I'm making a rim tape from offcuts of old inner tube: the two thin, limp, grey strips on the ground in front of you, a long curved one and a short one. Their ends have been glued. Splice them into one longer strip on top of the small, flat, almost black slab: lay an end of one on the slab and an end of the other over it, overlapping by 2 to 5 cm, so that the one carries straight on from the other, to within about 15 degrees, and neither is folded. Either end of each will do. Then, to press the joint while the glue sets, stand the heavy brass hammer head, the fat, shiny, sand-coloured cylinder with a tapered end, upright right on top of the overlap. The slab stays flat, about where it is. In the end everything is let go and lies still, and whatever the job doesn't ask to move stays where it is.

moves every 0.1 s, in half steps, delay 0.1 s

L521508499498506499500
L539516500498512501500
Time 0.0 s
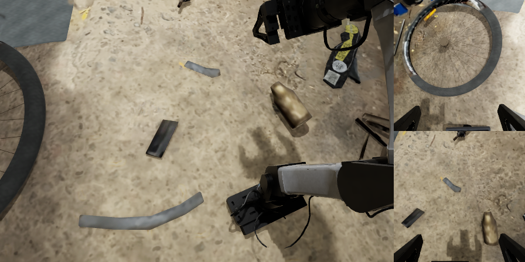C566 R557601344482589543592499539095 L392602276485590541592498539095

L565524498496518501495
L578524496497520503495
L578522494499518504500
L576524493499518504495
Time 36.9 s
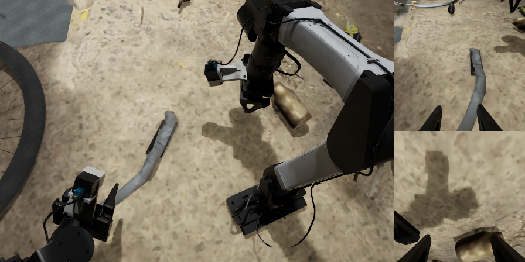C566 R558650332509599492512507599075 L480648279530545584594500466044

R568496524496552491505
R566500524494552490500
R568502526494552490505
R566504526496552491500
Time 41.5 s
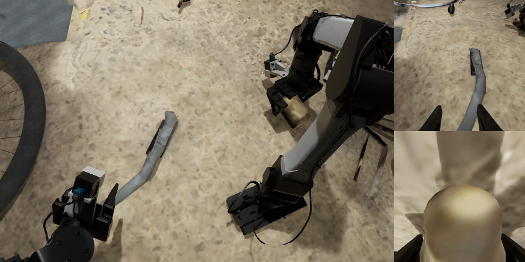C566 R596671338516595472588500548093 L480648279530545584594500466044

R499510498
R499508496499496502460
R500508494499496502460
R500508494498496501460
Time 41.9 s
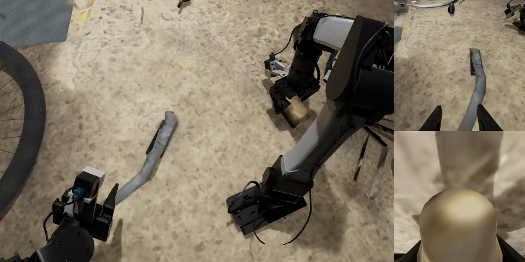C566 R596672339516595473588499548069 L480648279530545584594500466044

R501508496498496499460
R501506496498498499460
R501506496500498500460
R501506496
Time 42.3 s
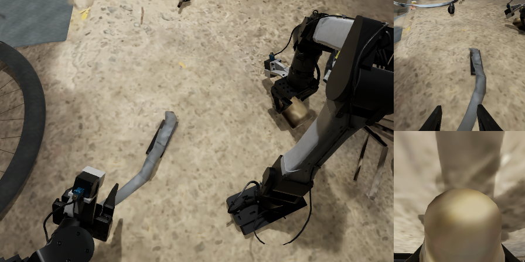C566 R596672339515595473588500548063 L480648279530545584594500466044

R501506496
R501506496
R501506496
R501494496502498501490
R501482496505498503490
R501462496511498507490
R501444498516498508490
R500428500520500509490
R498414501522500510490
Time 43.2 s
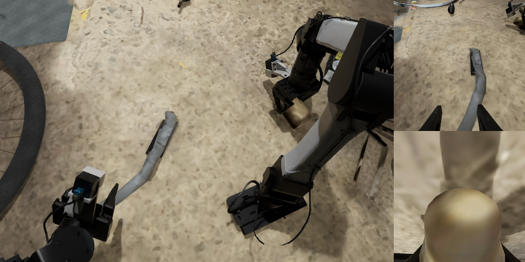C566 R596671338513596476587501549063 L480648279530545584594500466044

R495422503517500507490
R493436496511500505490
R493450494
R495454497
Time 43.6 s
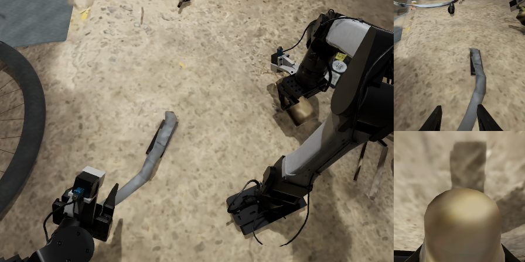C566 R597666339509598482587501549063 L480648279530545584594500466044

R498454499
R498454499
R500458500
R501466504
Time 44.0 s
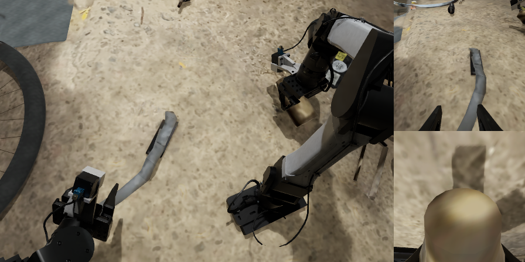C566 R596664338509598483587501549063 L480648279530545584594500466044

R501482504
R499496504
hold
hold
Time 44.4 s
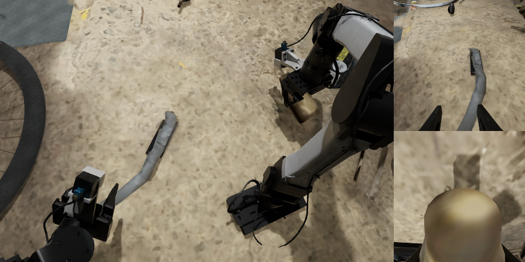C566 R596660338509598485587500549063 L480648279530545584594500466044

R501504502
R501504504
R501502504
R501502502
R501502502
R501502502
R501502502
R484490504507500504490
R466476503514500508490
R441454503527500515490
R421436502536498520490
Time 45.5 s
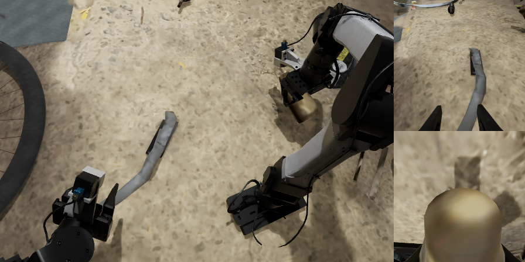C566 R595659339507599487587500549063 L480648279530545584594500466044

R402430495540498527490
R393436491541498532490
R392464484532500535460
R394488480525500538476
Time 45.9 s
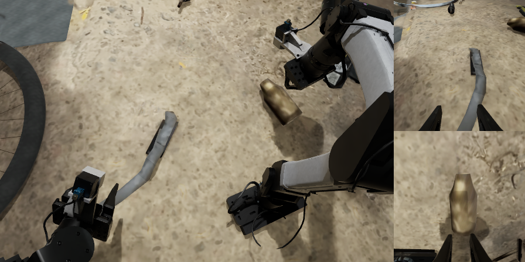C566 R585643340502599513586492550023 L480648279530545584594500466044

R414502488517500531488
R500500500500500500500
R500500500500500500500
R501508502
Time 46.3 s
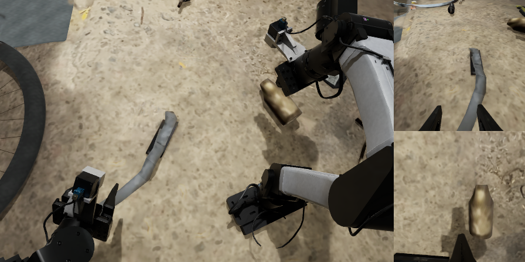C566 R574637336492597524586495550000 L480648279530545584594500466044

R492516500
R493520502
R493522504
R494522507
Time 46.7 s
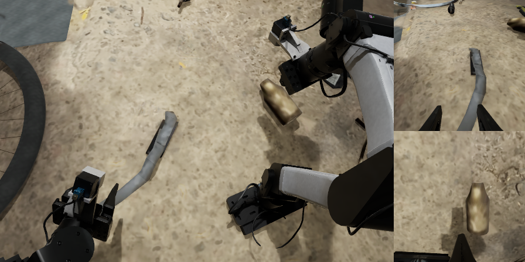C566 R575636336493597525587494549000 L480648279530545584594500466044

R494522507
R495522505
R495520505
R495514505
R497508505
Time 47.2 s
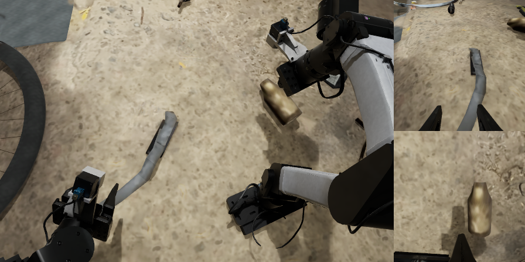C566 R575638336493597523586495550000 L480648279530545584594500466044

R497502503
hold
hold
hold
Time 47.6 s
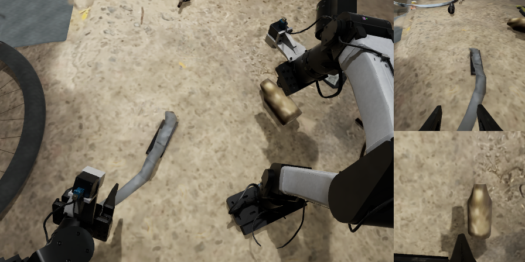C566 R574638337492597524586495550000 L480648279530545584594500466044

hold
hold
R511512505489500495520
R521522514478498490520
R530528520471498486535
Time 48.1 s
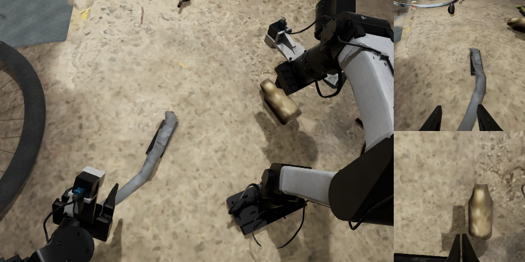C566 R574639337492597523586496550005 L480648279530545584594500466044

R538520527470498480521
R543516524471498476532
R546516520469496475521
R545518516467496475532
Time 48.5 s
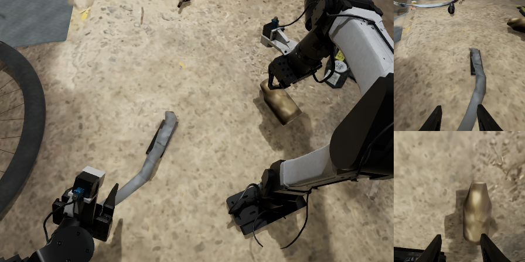C566 R578646342497600504586500551054 L480648279530545584594500466044

R546518514465496476521
R541520509467496477525
R538522504469496477514
R531526492476496481508
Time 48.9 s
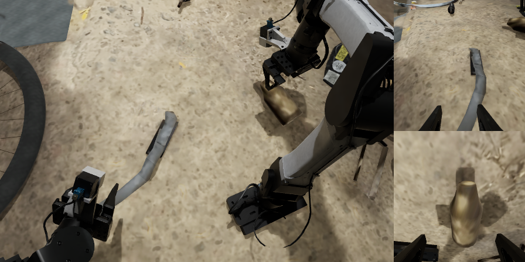C566 R583652347505599488585501552090 L480648279530545584594500466044

R524528488481496485500
R518532486485496486500
R516542486487498486500
R514552485487498488500
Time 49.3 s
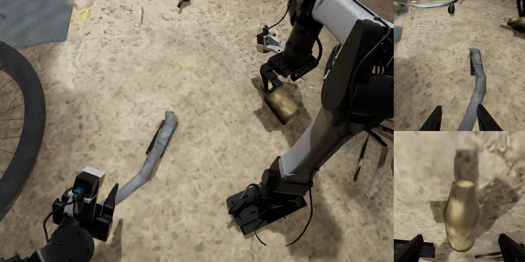C566 R585656347509598481585502553093 L480648279530545584594500466044

R516556486487500486500
R517550490491500487500
R517544490493500488500
R517526492494500490500
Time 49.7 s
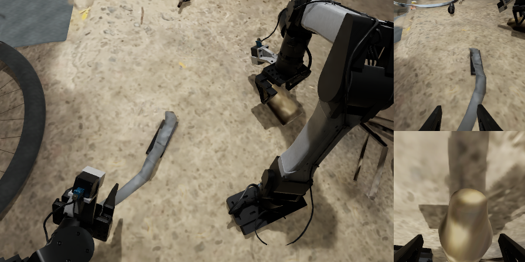C566 R585665344512596475584503554093 L480648279530545584594500466044

R517522492496500491500
R517520490496500493500
R516520486496500493500
R516518486496500493500
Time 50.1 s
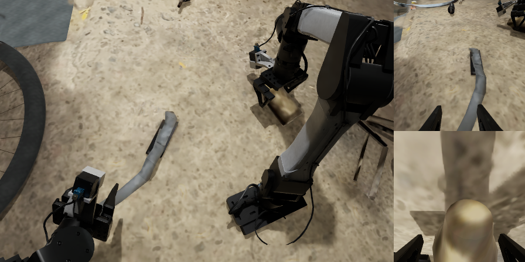C566 R586670344514596475584502554093 L480648279530545584594500466044

R518516486496500493500
R518514486496500493500
R521514485495500495500
R521514483493500494500
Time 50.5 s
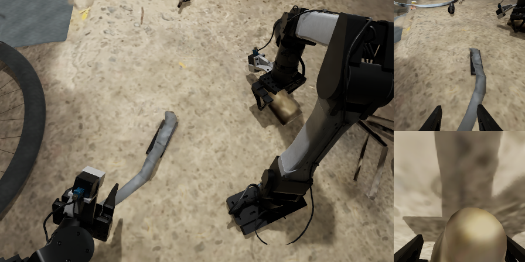C566 R586673343514596476584501554093 L480648279530545584594500466044

R521510483493500494500
R518506486493500494500
R516502486493498494500
R516502488493498494500
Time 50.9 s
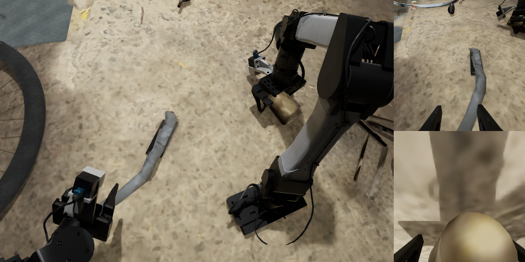C566 R586674342514596476585501553093 L480648279530545584594500466044

R516500486493498494500
R516500486493498494500
R514500487493500494500
R509500490495500497500
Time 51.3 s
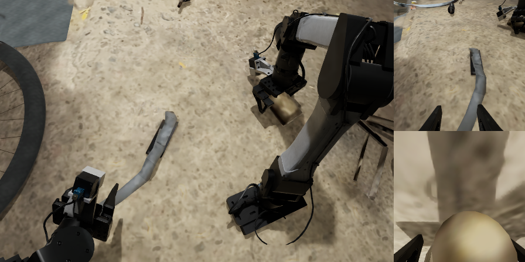C566 R588675342515596475584500554093 L480648279530545584594500466044

R504498491
R502498492
R500498494
R499498496
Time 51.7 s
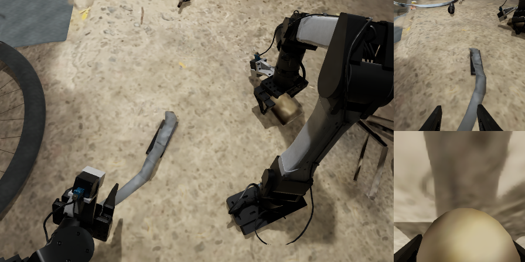C566 R589675341517595474584500554093 L480648279530545584594500466044

hold
hold
hold
hold
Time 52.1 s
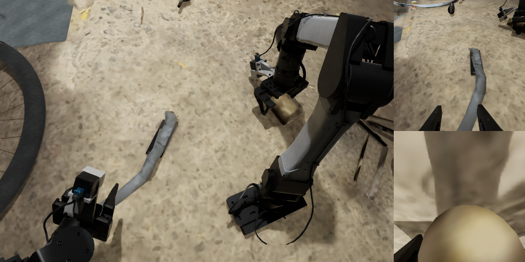C566 R589675341517595473584500554093 L480648279530545584594500466044

hold
R501500498500500500486
R501498496500500500486
R501498496500500500488
R502498499502500501495
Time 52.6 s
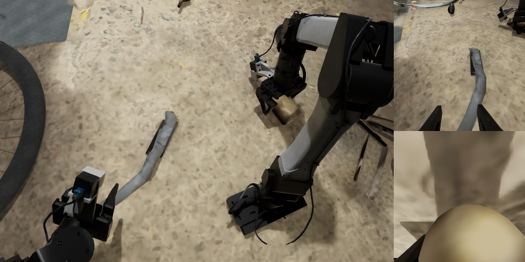C566 R589675340517595473584501554080 L480648279530545584594500466044

hold
hold
hold
hold
R500498500502500501460
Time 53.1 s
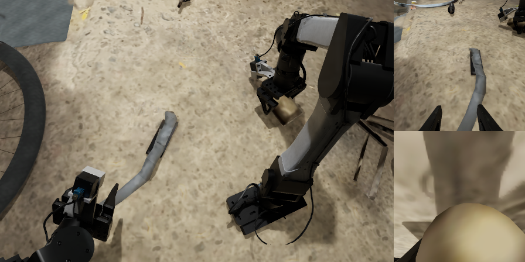C566 R589675340517595472584501554076 L480648279530545584594500466045

R499498502502500501460
R497498505502500501460
R499498504502500501460
R499498504502500501460
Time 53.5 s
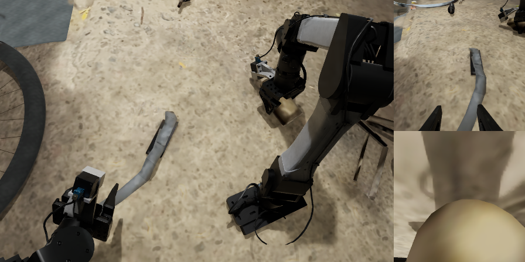C566 R589675340517594472584500554062 L480648279530545584594500466045

R499498504
R499498504
R499498504
R499498504
R499490504
R499484504
R499476504
R499470504
R499460504
R499450504
R499442504
R501434504
R506438502
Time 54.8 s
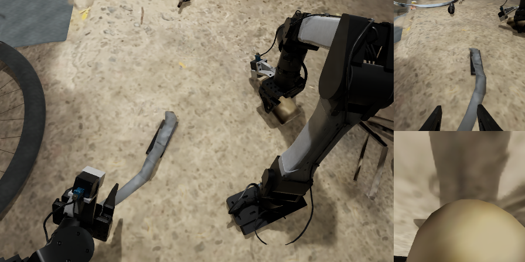C566 R588673340515595473584502554062 L480648279530545584594500466045

R507448498
R507456496
R507460496
R507462498
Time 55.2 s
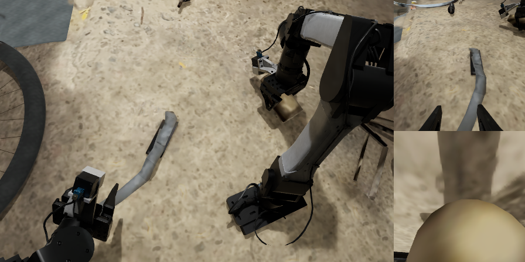C566 R588671340514595473584502554062 L480648279530545584594500466045

R507462498
R507466498
R507474496
R506486491
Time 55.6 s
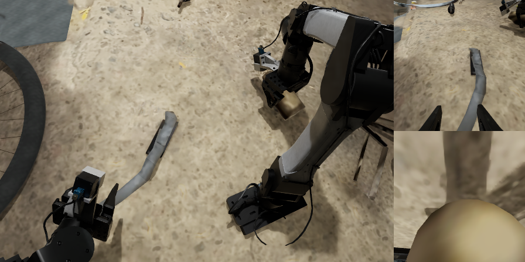C566 R588667341515596475584501554062 L480648279530545584594500466045

R506498491
R503502495
R502504499
R501504502
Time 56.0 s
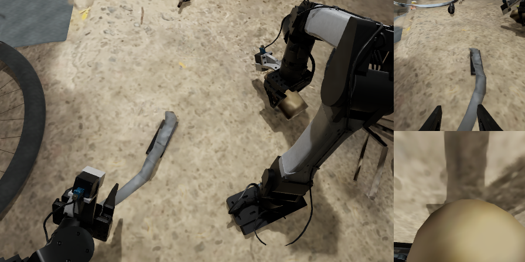C566 R589666340516595473584501554062 L480648279530545584594500466045

R499504502
R499504502
R499504502
R499504502
R499504502
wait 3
R487490501507500504490
R473478501516500510490
R456460501525500517490
R438444500533500523490
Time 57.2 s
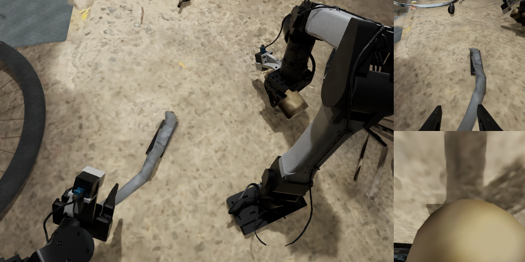C566 R588665340516596476584500554062 L480648279530545584594500466045

R423436501538500527490
R414438498539500531490
R408442497540502535490
R405446498542502538490
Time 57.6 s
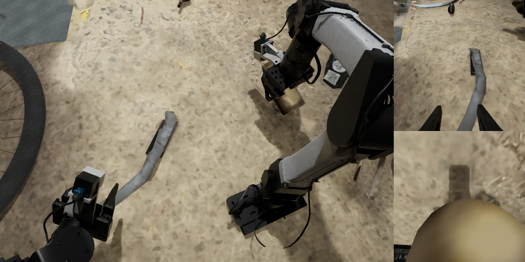C566 R580654339508600494583497555062 L480648279530545584594500466045

R401448501544502538490
R395450506548500539490
R391452513551500540490
R390452519555502543490
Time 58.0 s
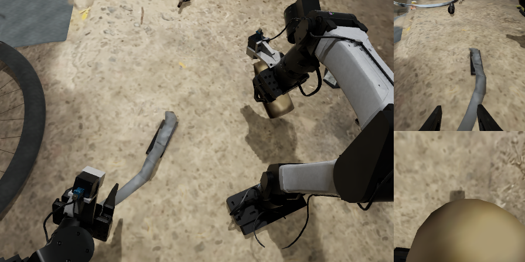C566 R568646334497599510583497555062 L480648279530545584594500466045

R413462531544502536490
R410462536548504539490
R403458541553502541490
R412462543549500535490
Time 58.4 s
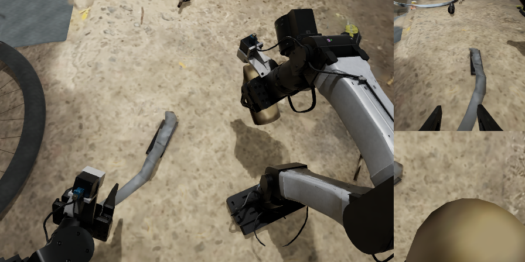C566 R558644329487596524584498555062 L480648279530545584594500466045

R406452542554502539490
R397446545559504542490
R408450550554502539490
R399442546557502544490
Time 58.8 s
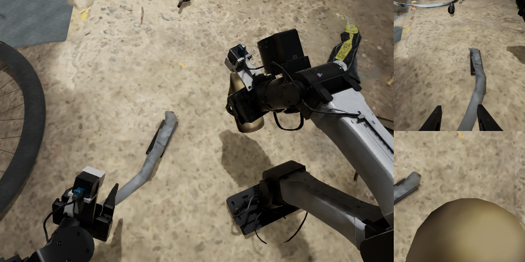C566 R550644325481592534583497555062 L480648279530545584594500466045

R392434550562506547490
R401432555559506544490
R392422548559506551490
R385414553564510556490
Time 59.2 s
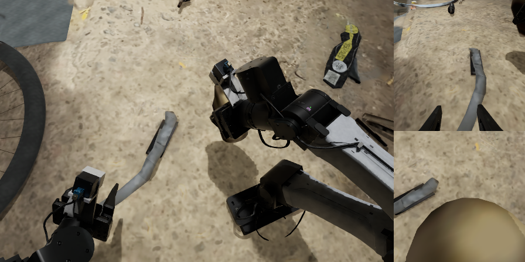C566 R540646320473586544581495559062 L480648279530545584594500466045

R395412555561510553490
R383406546561508559490
R407400556553512557490
R390394548560512563490
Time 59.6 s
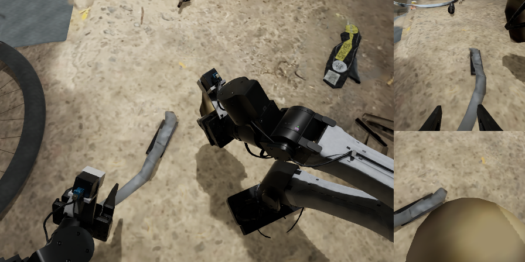C566 R533648318469578555580490560062 L480648279530545584594500466045

R405396545550510561490
R416396546545512557490
R402392536546510562490
R383392527553510566490
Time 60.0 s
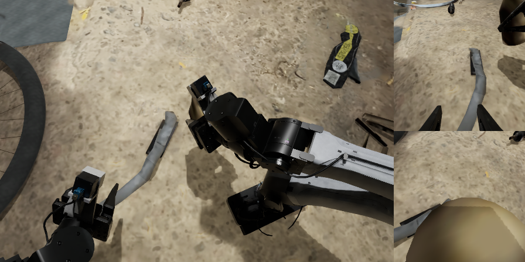C566 R527647318464569563579487559062 L480648279530545584594500466045

R391396523547508564490
R391398521545510572490
R396392525548514577490
R400406526543516573490
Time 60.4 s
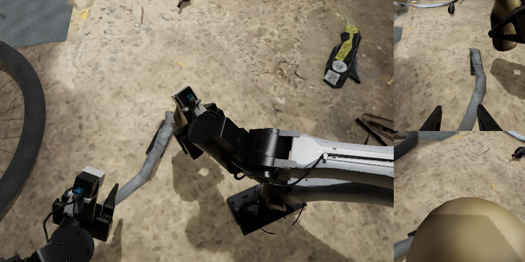C566 R519648316459561568577483562062 L480648279530545584594500466045

R404420518534512569490
R420424520528514567490
R434426522522514566490
R444426523520514565490
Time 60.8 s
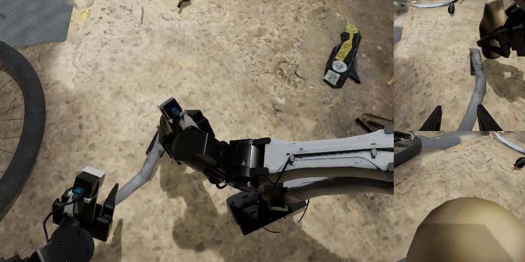C566 R511653316457553573577479560062 L480648279530545584594500466045

R448430524518512565490
R451432520517512562490
R454432519515510560490
R454428519515510560490
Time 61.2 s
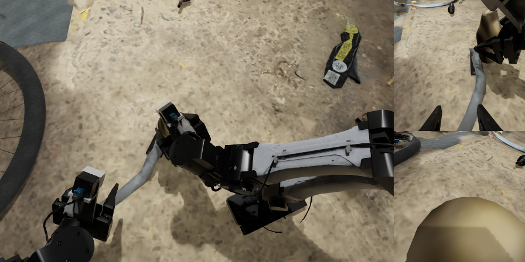C566 R510658317457550575578480559062 L480648279530545584594500466045

R452426518515510560490
R454426517516508558490
R459432514513508553490
R462438513512506551490
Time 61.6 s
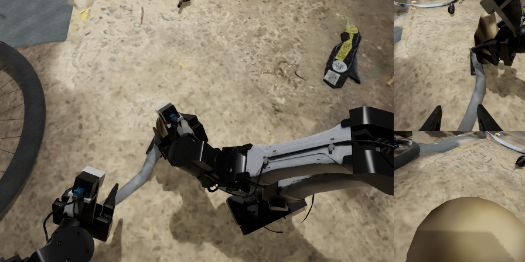C566 R509659318456546577580482557062 L480648279530545584594500466045

R464442511510506548490
R466448510511504546490
R469454508509504544490
R469454506510504542490
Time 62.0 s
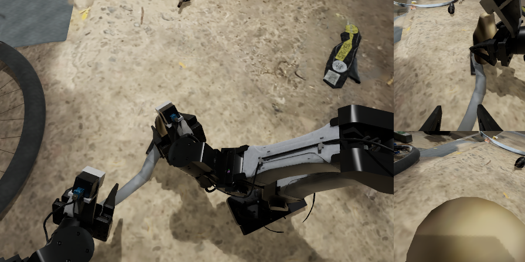C566 R508659318455543578582485556062 L480648279530545584594500466045

R472454505508502539490
R474454504507502537490
R474454504505500535490
R474454504505500535490
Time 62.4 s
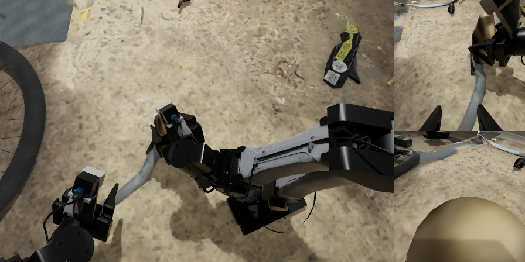C566 R507659319455541579583486555062 L480648279530545584594500466045

R474454504505500535490
R474452504505500535490
R474452504506500533490
R474452504506500533490
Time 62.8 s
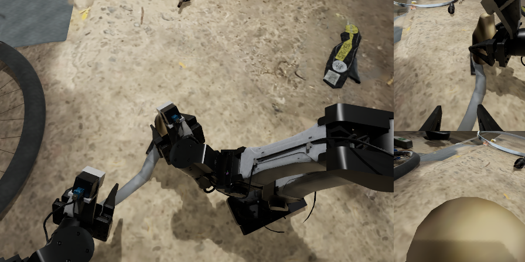C566 R507659319454540579583487555062 L480648279530545584594500466045

R474452504505500530490
R474454504505500528490
R474454504505500528490
R474454504506500526490
